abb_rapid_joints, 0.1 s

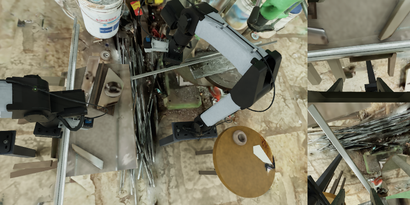R joints 29 95 81 -76 -2 -48, 260 -252 143, 0 3 -100, 97 -23 -1, 41. L joints -83 90 67 -69 0 16, 32 141 106, 0 3 -100, -99 15 0, 57. Camera -113 -1 747, 30 -27 -91, -10 -96 25
T_ROB_R: MoveAbsJ [28.5,95.2,81.5,-75.7,-1.9,-48.4], vmax, fine, tool0;
T_ROB_R: g_MoveTo 40.7;
T_ROB_L: MoveAbsJ [-82.7,89.8,67.3,-69.3,-0.1,15.8], vmax, fine, tool0;
T_ROB_L: g_MoveTo 56.7;

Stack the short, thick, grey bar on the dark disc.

T_ROB_R: MoveAbsJ [24.6,94.7,81.2,-76.8,-4.4,-63.5], vmax, fine, tool0;
T_ROB_R: g_MoveTo 40.0;
T_ROB_L: MoveAbsJ [-89.5,95.3,71.9,-67.8,-0.1,17.0], vmax, fine, tool0;
T_ROB_L: g_MoveTo 59.0;
